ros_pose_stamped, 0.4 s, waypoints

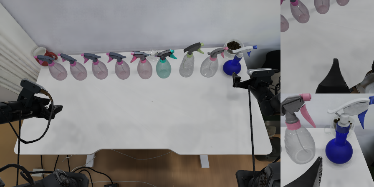R 463 -415 123, 92 4 -40, 4 -100 -1, 97. L 275 380 273, 50 -26 -83, -46 -89 0, 55. Camera 2 -1 850, 47 9 -88, 0 -100 -10
right_pose: {position: {x: 0.4633, y: -0.4147, z: 0.1234}, orientation: {x: -0.837, y: -0.014, z: -0.548, w: 0.013}}
right_gripper: {position: 0.0975}
left_pose: {position: {x: 0.2753, y: 0.3804, z: 0.2728}, orientation: {x: 0.929, y: -0.224, z: 0.285, w: 0.069}}
left_gripper: {position: 0.0552}

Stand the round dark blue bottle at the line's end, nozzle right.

right_pose: {position: {x: 0.4601, y: -0.4139, z: 0.1240}, orientation: {x: -0.840, y: -0.023, z: -0.541, w: 0.011}}
right_gripper: {position: 0.0988}
left_pose: {position: {x: 0.2750, y: 0.3801, z: 0.2725}, orientation: {x: 0.929, y: -0.225, z: 0.285, w: 0.070}}
left_gripper: {position: 0.0564}
